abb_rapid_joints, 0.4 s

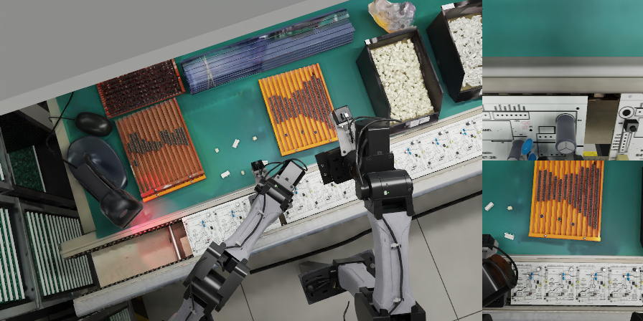R joints -13 77 98 -83 -5 -13, 280 -277 316, 46 -2 -89, 1 -100 2, 92. L joints -55 128 95 -56 1 -56, 243 -116 8, 0 -1 -100, 0 -100 1, 17. Camera 149 -5 1337, 18 -6 -98, -33 -94 0
T_ROB_R: MoveAbsJ [-13.1,77.1,98.0,-83.1,-4.5,-12.7], vmax, fine, tool0;
T_ROB_R: g_MoveTo 92.0;
T_ROB_L: MoveAbsJ [-55.3,128.1,94.8,-55.6,0.5,-55.7], vmax, fine, tool0;
T_ROB_L: g_MoveTo 17.2;

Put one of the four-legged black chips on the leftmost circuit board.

T_ROB_L: MoveAbsJ [-54.8,126.4,101.5,-64.2,0.5,-55.2], vmax, fine, tool0;
T_ROB_L: g_MoveTo 15.9;
